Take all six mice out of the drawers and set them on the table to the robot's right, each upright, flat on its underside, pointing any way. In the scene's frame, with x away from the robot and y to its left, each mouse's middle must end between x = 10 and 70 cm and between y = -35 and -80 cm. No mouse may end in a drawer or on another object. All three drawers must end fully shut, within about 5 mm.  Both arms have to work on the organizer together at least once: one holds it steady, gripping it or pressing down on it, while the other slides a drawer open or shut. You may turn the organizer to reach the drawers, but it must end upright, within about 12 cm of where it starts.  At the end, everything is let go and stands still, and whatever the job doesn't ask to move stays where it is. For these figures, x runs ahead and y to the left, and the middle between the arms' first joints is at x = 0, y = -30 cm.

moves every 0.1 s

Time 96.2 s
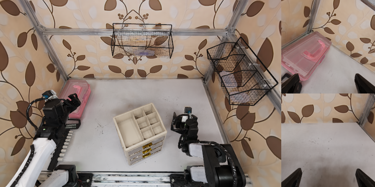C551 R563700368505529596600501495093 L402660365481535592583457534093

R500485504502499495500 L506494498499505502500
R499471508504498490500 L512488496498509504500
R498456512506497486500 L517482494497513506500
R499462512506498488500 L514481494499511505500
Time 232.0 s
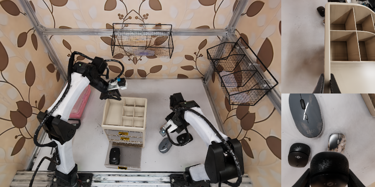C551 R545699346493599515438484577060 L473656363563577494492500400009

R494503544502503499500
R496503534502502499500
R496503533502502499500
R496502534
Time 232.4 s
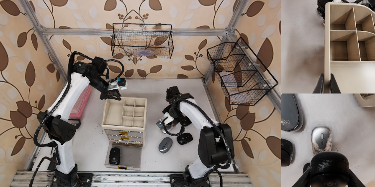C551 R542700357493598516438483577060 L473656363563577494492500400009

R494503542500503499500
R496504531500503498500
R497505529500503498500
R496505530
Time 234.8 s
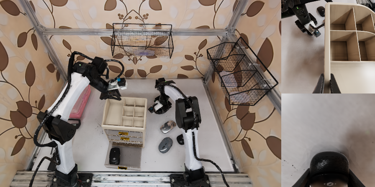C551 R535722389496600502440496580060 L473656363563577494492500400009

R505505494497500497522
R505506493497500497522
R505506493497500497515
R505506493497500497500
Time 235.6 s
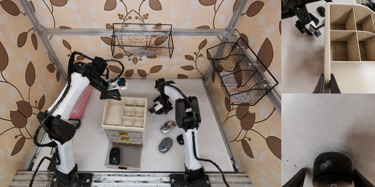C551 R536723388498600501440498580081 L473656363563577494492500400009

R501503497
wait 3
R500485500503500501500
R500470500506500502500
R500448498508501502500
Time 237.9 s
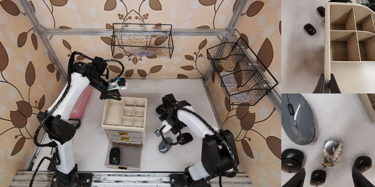C551 R540703347496599513436487575081 L473656363563577494492500400009

R498486478509498503500
R497486478509497503500
R497488474508496503500
R498490464507494503500
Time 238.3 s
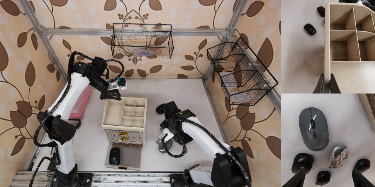C551 R540701334494598519431482571081 L473656363563577494492500400009

R498489474507496503500
R494489474506493503500
R489491471506489502500
R488491469505487502500
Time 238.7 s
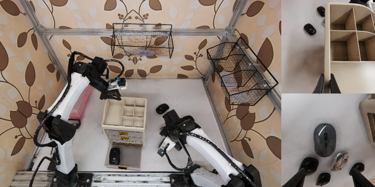C551 R538700326491597522426479564081 L473656363563577494492500400009

R484489469506485503500
R481489471505483504500
R474490471505480504500
R472489474505480504500
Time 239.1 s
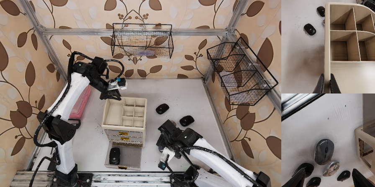C551 R532698315484596522414475545081 L473656363563577494492500400009

R467489477505480505500
R463487480505480506500
R472487490504487506500
R467486494504489507500
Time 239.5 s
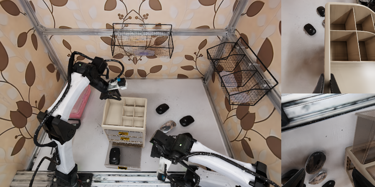C551 R524698305480597517405477521081 L473656363563577494492500400009

R458482496506489509500
R452481494506487511500
R447481497506490512500
R445482501506492513500
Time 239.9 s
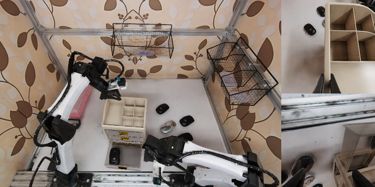C551 R513698301477596516403476507081 L473656363563577494492500400009

R440482501505493513500
R452482503505496513500
R451482506505498513495
R449483507504498513495
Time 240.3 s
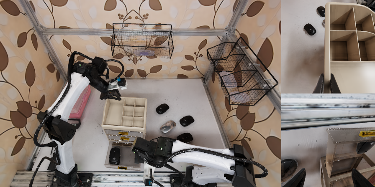C551 R502698301473595516404473500078 L473656363563577494492500400009

R441484508504498513500
R451483507504499513500
R450482507504499513500
R447482508504499513500
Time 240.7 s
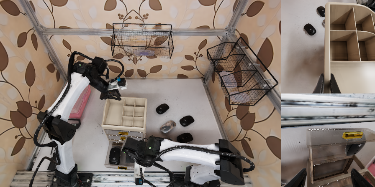C551 R490699302470594516405470498077 L473656363563577494492500400009

R442484508504499513500
R451484507504500512500
R457483506503500512494
R460481506503501512494
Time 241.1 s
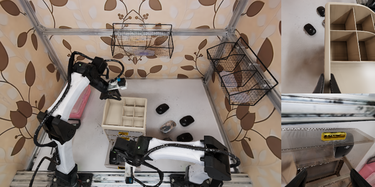C551 R480699303467593517406467496073 L473656363563577494492500400009

R461482506503501511500
R464483504503500511500
R468483504502500510500
R471483504502500510500
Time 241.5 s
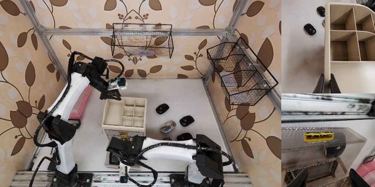C551 R474700304465592518406466495071 L473656363563577494492500400009

R472482504502500510500
R473482503502500510500
R474483503502500509500
R473483503502500509500
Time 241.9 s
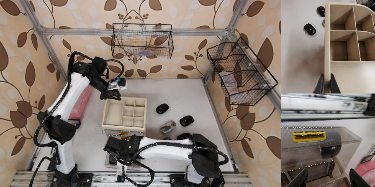C551 R471700305464592518407465495071 L473656363563577494492500400009

R476483502502500509500
R480483502502501509500
R483482501502501509500
R483482502502501509500
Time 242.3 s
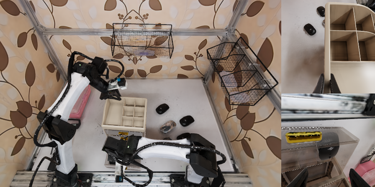C551 R469700305464592518407464495071 L473656363563577494492500400009

R483482502502501509500
R484482502502500509500
R486484502502500508500
R490488501501500506500
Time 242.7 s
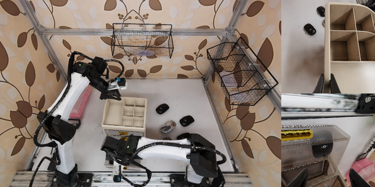C551 R466698305459589519409460495071 L473656363563577494492500400009

R495491501501500504500
R498494500
R500495500
R501496500
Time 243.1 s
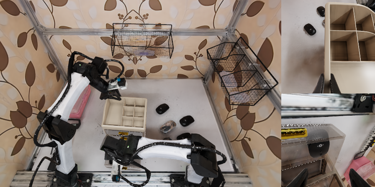C551 R465696305457588520410458494071 L473656363563577494492500400009

R501497500
hold
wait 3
R502514500499500495500
R504527500498501492500
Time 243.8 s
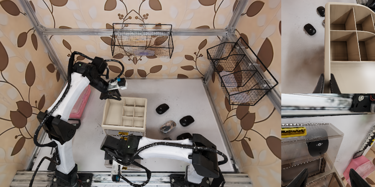C551 R465696305457588520410457494071 L473656363563577494492500400009

R504537501497501489500
R504546501497501486500
R501542500497500487500
R498534500498500490500
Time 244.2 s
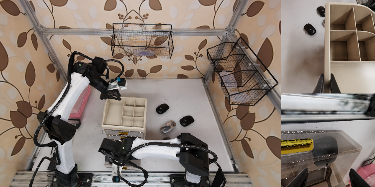C551 R465706305466592518406466495071 L473656363563577494492500400009

R497528500498500492500
R498527500498500492500
R499531499498500491500
R499533499498500491500
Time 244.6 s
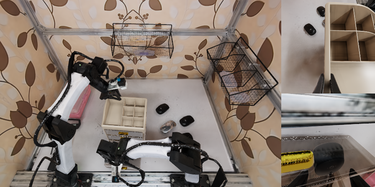C551 R465712306473595517404473496071 L473656363563577494492500400009

R499526499498500494500
R499518499499500496500
R501511499
R503510499
R508510501499501497500
R513510502498501497500
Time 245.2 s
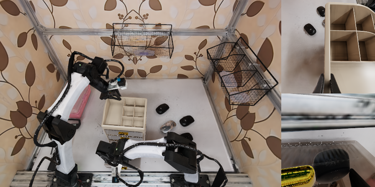C551 R465715306475595517403476496071 L473656363563577494492500400009

R519510504498502497500
R524509505498503496500
R521507505498503496500
R516507503498502496500
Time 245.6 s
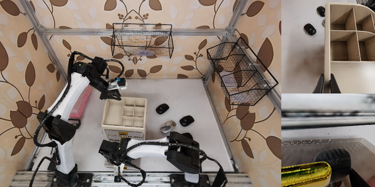C551 R468715307476595517403475498071 L473656363563577494492500400009

R508508500498500496507
R503508499499500497507
R503509499499498490500
R503509500499497484500
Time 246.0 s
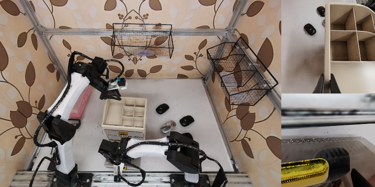C551 R467714308476596517403476498077 L473656363563577495492500400009

R505511501499497484500
R512515498499497486500
R510515497499497491494
R508513496499497493494
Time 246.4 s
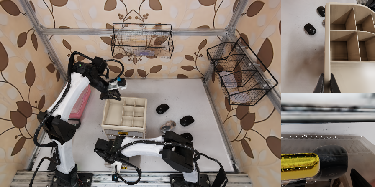C551 R466714308483597518402483498074 L473656363563577495492500400009

R508513497499497493488
R508513497499498493488
R507512498499498494488
R506508498499499496488
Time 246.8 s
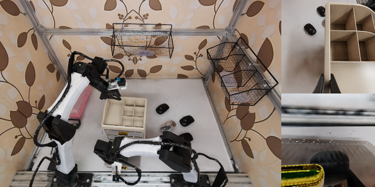C551 R467716308486597517401486496060 L473656363563577495492500400009

R505505499499499497488
R505505499499499497494
R505504499499500497494
R505500495499499499494
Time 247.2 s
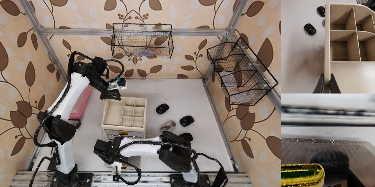C551 R467716308486598517401487496059 L473656363563577495492500400009

R505495492500498500504
R504490488500497501500
R504486486500496503500
R504467488501497509500
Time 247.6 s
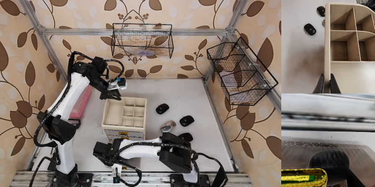C551 R468716306487598518401488493060 L473656363563577495492500400009

R503448491502498515500
R497431490501499515500
R492425488500499514500
R491445488499499510500
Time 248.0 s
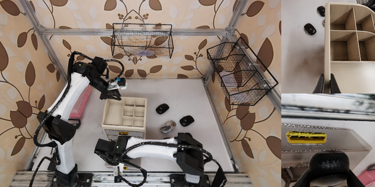C551 R468701305479595521402480491060 L473656363563577495492499400009

R493465488497500507500
R499480492497501505500
R498483497498502506500
R494483499499502508500
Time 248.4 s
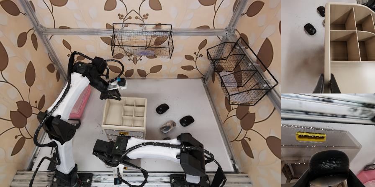C551 R469698303480596519402482490060 L473656363563577495492499400009

R492482499499502509500
R492483500499502508500
R493486500500502507500
R494491501500501505500
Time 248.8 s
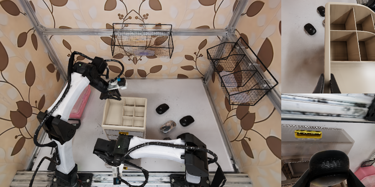C551 R469695302476595519403477491060 L473656363563577495492499400009

R495497501
R497499501
R498500500
hold
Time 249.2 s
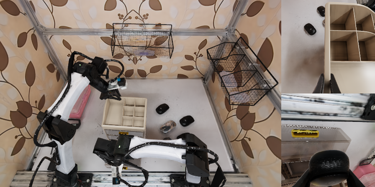C551 R468694302474595519404475491060 L473656363563577495492499400009

hold
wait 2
R515500499
R530499498500501500500
R544499497
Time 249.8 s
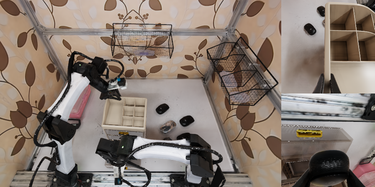C551 R472693301472594519404474491060 L473656363563577495492499400009

R539500497
R538503499500502498500
R542507499500503496500
R550510499500503495500
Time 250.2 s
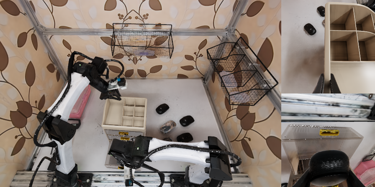C551 R483691300471594519404472492060 L473656363563577495492499400009

R541507500500503496500
R542506502500504496500
R545509504500506496500
R554512504500507495500
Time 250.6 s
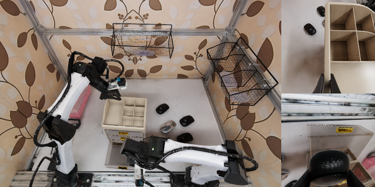C551 R492690300470593520405470495060 L473656363563577495492500400009

R545510503500506494500
R543511506500508494500
R544514510499511494500
R553517513499514493500
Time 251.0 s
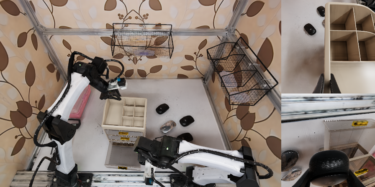C551 R506690303471593523405469504060 L473656363563577495492500400009

R543513509499511494500
R541513511499512494500
R542516514499515493500
R542518514499516493500
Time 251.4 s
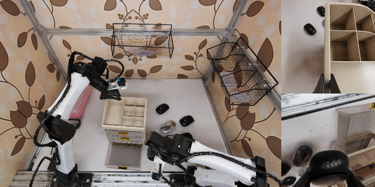C551 R516691307473593527407468516060 L473656363563577495492500400009

R542517515498518493500
R542517517498521494500
R544518522498524494500
R543518522498524494500
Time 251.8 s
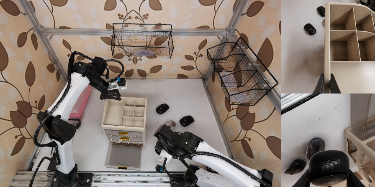C551 R529693315482593532414469540060 L473656363563577495492500400009

R540517524498524495500
R537516526498524495500
R534515530498522495500
R531514533498521496500
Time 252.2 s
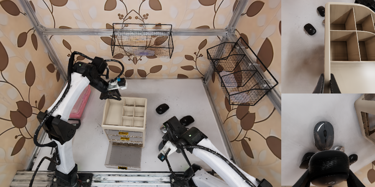C551 R539695322491593535427470561060 L473656363563577495492500400009

R523512527498515496500
R519509530499512497500
R518505535501510497500
R520504542501512497500
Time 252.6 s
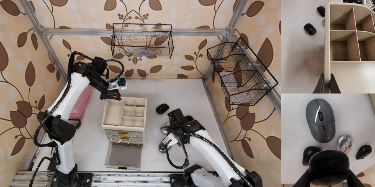C551 R547698333500594533441474576060 L473656363563577495492500400009

R514503533502508498500
R513503533501506498500
R515502535501506498500
R519503543500507497500
